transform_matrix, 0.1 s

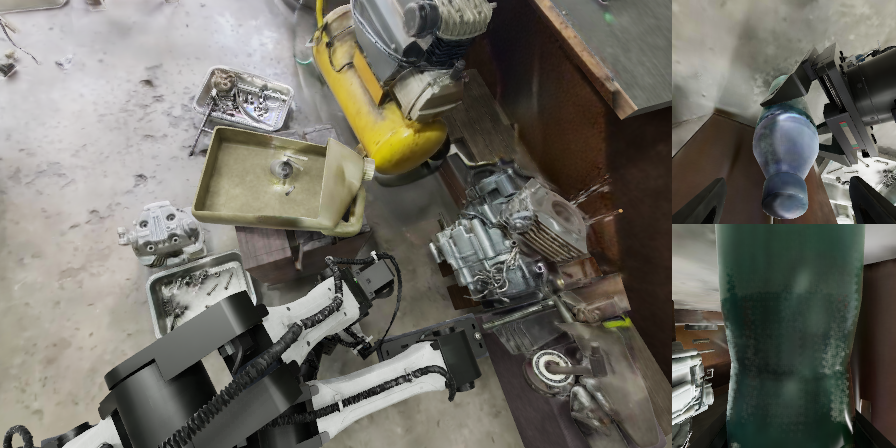R 129 -102 129, 79 -49 -37, 53 85 0, 68. L 124 -104 234, 0 0 -100, -42 91 0, 85. Camera 88 -22 928, 30 -20 -93, -25 -96 13
right matrix: -0.318 0.530 0.786 0.129 0.194 0.848 -0.493 -0.102 -0.928 -0.004 -0.372 0.129; gripper: 0.068
left matrix: -0.907 -0.421 0.002 0.124 -0.421 0.907 0.000 -0.104 -0.002 -0.001 -1.000 0.234; gripper: 0.085

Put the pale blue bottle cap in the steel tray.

right gripper: 0.027
left matrix: -0.905 -0.425 0.002 0.123 -0.425 0.905 0.009 -0.102 -0.005 0.007 -1.000 0.233; gripper: 0.086
